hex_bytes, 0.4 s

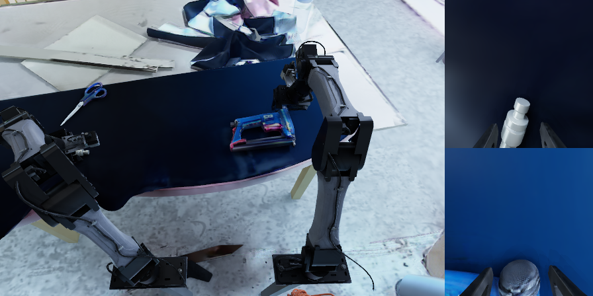R 203 702 617, -23 93 27, 97 20 12, 61. L -463 724 446, 10 92 39, 33 34 -88, 45. Camera 831, 0 84 54, 100 0 0

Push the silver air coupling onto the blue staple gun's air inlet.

8057FB81080080080052F81E7E0815800800800820
